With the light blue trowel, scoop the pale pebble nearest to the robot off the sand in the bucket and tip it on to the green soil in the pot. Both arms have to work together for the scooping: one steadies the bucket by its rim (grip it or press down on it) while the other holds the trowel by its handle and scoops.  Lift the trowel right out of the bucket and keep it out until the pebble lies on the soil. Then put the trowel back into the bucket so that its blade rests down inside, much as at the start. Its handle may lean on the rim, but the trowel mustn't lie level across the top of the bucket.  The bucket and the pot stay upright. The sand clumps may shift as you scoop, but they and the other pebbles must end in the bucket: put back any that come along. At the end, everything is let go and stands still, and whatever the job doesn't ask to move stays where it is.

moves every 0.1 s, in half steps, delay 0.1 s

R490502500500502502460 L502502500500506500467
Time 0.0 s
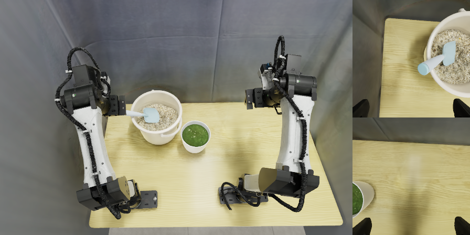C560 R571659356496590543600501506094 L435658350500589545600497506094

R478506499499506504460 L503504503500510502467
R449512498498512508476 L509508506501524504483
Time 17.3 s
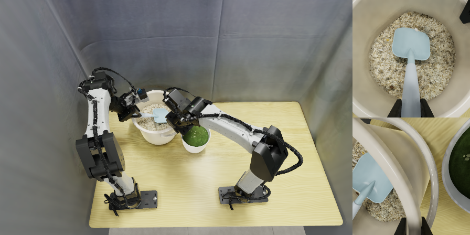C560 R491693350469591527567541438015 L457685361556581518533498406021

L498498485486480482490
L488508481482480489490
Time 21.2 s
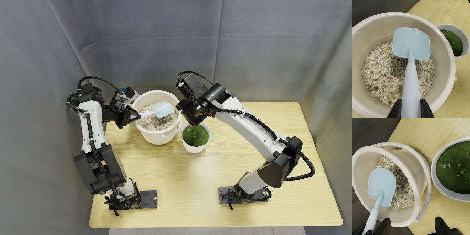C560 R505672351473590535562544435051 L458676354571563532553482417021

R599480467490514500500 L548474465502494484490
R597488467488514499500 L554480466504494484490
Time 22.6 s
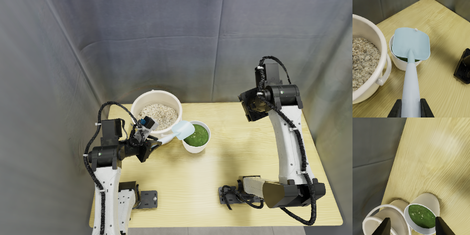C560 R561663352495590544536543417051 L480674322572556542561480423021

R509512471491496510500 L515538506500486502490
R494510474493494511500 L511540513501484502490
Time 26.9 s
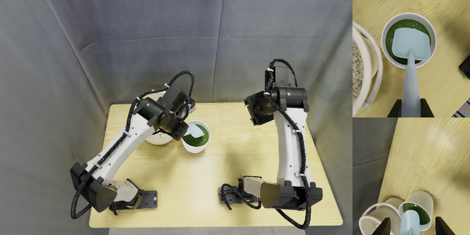C560 R564665348491591540536541416051 L500675333534592518573486433021

L474504473483498518490
L475506475486498515490
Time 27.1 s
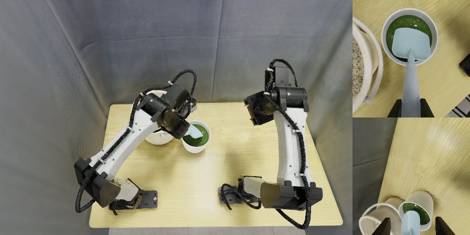C560 R564665348491591540536541416051 L500675333531594515574486434021

L481504479488500514490
L482502481491500512490
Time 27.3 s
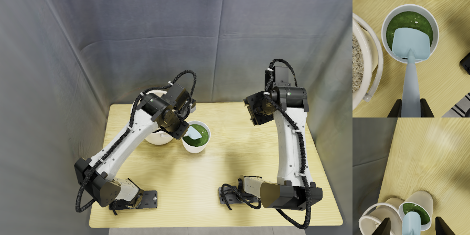C560 R564665348491591540536541416051 L499675333530594514574486434021

L484502482491500510490
L485502484492500508490
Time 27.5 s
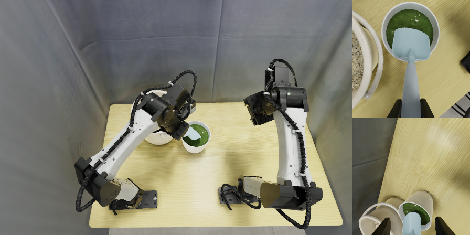C560 R564665348491591540536541416051 L499675332528595513574487435021

L487504486492500508490
L492504492495500505490
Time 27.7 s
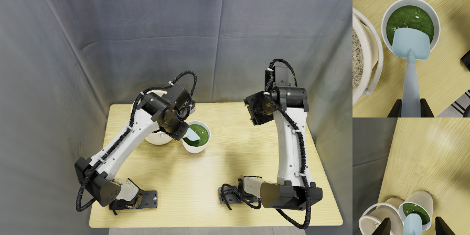C560 R564665348491591540536541416051 L498675331527596512575487435021

L495502495
L497502497
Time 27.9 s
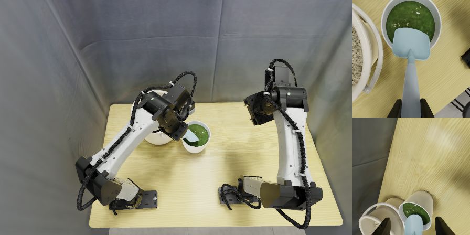C560 R564665348491591540536541416051 L497675331525596510575487435021

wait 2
L497492497503500497490
L493486496503500495490
L482470491509498488490
L474454489513498483490
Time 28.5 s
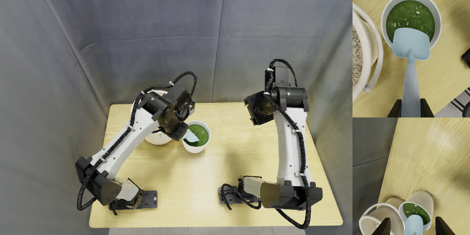C560 R564665348491591540536541416051 L497675330525596511575487435021

L460442488518500476490
L451442488521502472490
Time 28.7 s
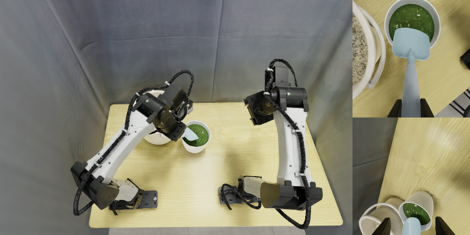C560 R564665348491591540536541416051 L495671330528595515576487436021

L442450494521510472490
L436458500521516474490
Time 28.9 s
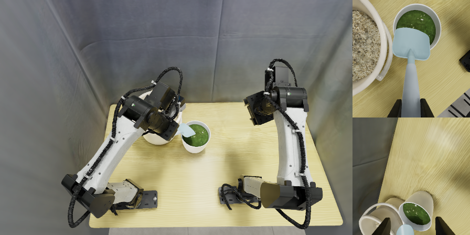C560 R564665348491591540536541416051 L489666330534592522577487437021

L435466506519522474490
L461478500516524479490
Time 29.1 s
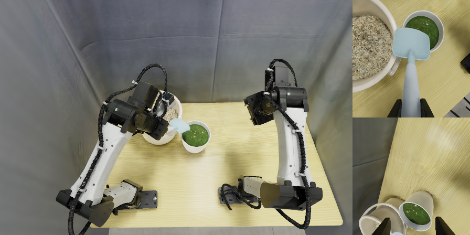C560 R564665348491591540536541416051 L482662331538588527577486438021

L465486508512530484490
L465488516514534487490
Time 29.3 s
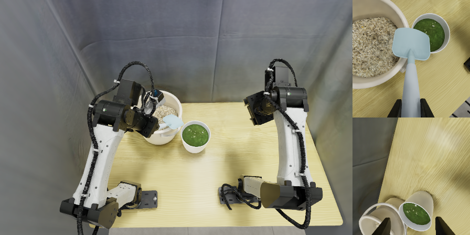C560 R564665348491591540536541416051 L476661333541586530576486436021

L456490526511530488490
L459496539513532491490
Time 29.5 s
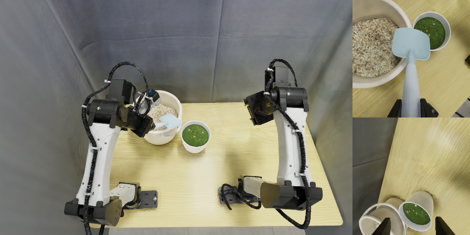C560 R564665348491591540536541416051 L472661334543586529574485434021

L464502545513534491490
L460508552512532493490
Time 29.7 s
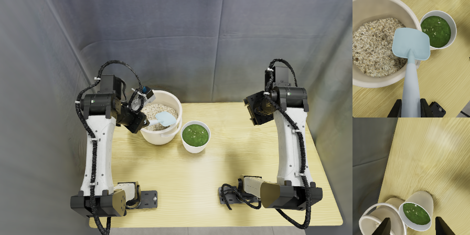C560 R564665348491591540536541416051 L467662338544585528571486431021

L471504540512528493490
L473508541512526493490
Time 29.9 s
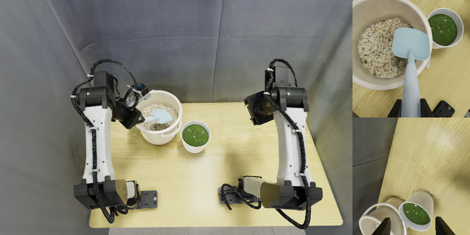C560 R564665348491591540536541416051 L462664343545585526568486427021

L471514542514526493490
L465520549512524493490
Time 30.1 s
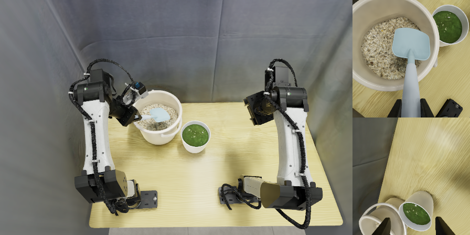C560 R564665348491591540536541416051 L459665346546585525564488424021

L470532546510522494490
L477536542511522497490
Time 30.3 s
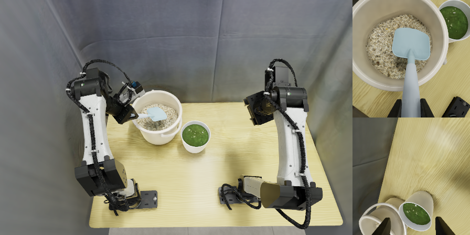C560 R564665348491591540536541416051 L455669349547586523561487422021

L490522531513518497490
L495528528512516501490
